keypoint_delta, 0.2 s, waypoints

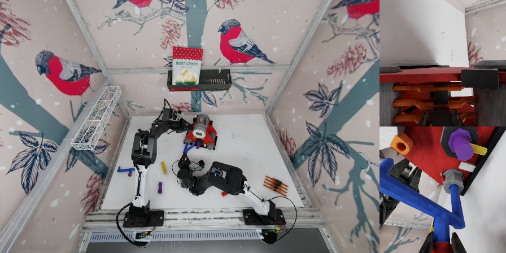R -48 828 454, -5 8 100, 25 97 -6, 18. L -14 773 644, 87 44 22, 48 -87 -14, 22. Camera 897, -2 77 64, 100 2 0

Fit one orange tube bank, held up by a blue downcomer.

R501500507504514500497486502 L500500500498503501502496499
